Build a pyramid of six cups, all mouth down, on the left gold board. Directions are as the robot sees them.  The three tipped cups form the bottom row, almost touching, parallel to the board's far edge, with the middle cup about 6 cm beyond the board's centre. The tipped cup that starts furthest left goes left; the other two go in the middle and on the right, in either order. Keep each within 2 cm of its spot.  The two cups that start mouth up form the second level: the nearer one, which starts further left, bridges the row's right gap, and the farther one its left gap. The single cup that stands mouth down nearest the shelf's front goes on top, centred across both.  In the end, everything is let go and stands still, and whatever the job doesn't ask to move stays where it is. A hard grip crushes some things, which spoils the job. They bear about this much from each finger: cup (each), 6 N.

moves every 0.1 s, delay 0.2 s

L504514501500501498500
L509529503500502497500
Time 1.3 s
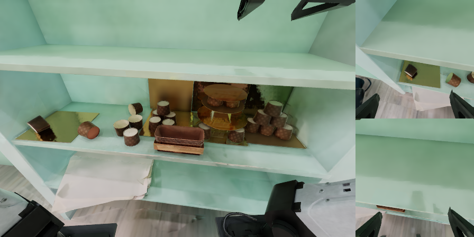C534 R537499326498554584600497505092 L365526336492554584600502508092

L509524502501502497500
L510521504502503498500
L509520507503503500500
L512530509503504498500
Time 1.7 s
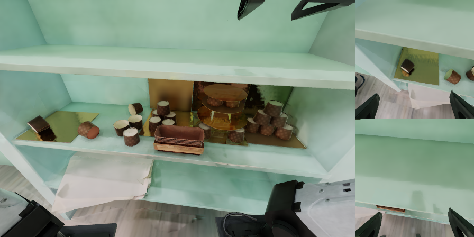C534 R537499326498554584600497505092 L365537336495556583600497508092

L512520507503504498500
L513519508504504499500
L513521510506504501500
L515523509505504499500
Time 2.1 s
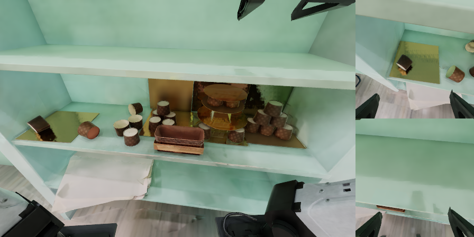C534 R537499326498554584600497505092 L366548338498556583600496505092

L517523511505504499500
L515521513506504501500
L515516511505503500500
L515513511504502499500
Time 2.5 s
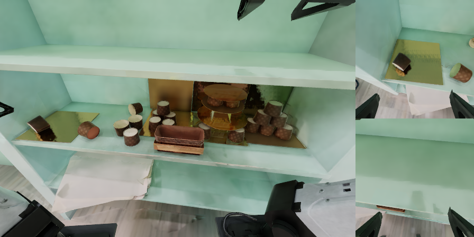C534 R537499326498554584600497505092 L369560341499553585600499502092

L513510512504502500500
L513510512502502499500
L510508509
L507507508
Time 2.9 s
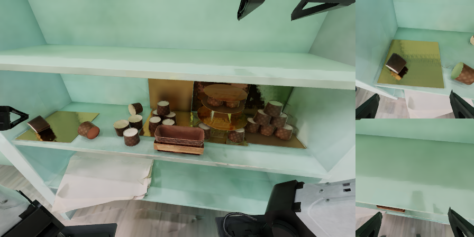C534 R537499326498554584600497505092 L373565344501551586600499500092

L506508506
L505509506500499499500
L505509505
L505509505
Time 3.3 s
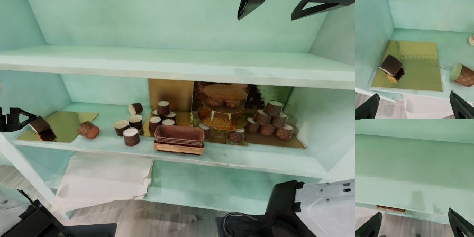C534 R537499326498554584600497505092 L375567346501550586600500499092

L505510505
L504509505
L503507503
L502505501
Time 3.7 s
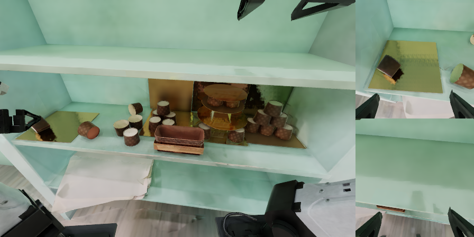C534 R537499326498554584600497505092 L376570348501550587600501499092

L501502501
L501502501
L500502501
L500502501
L501502501
hold
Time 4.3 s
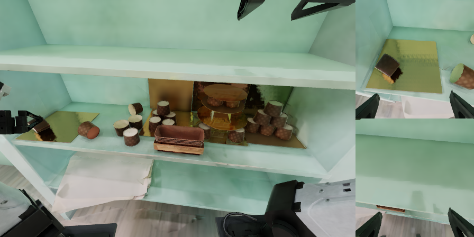C534 R537499326498554584600497505092 L376570348501550586600500500092

hold
hold
hold
L495500503499496495480
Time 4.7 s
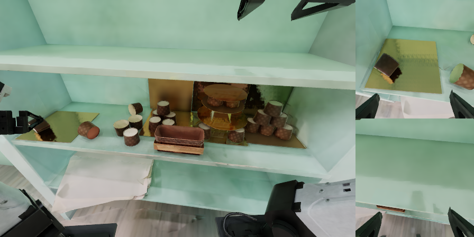C534 R537499326498554584600497505092 L376571348501551586600499500092

L491500506499491489480
L488500507499487484490
L486496508500484482500
L485494508500483481500
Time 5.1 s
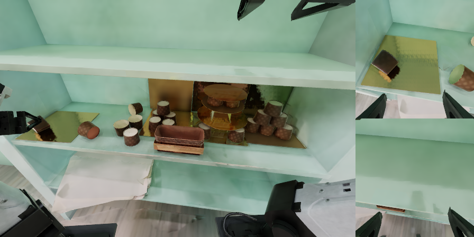C534 R537499326498554584600497505092 L376573349501552585599489506072

L485493509501482480500
L484493509501482480500
L484494509501482480500
L483494510501481480500
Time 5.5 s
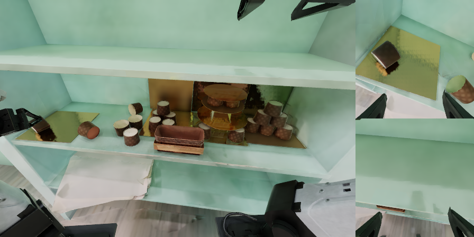C534 R537499326498554584600497505092 L374575350498554584592469522072

L483493510501481481500
L483493510502481481500
L483493510502481481500
L483493509502481481500
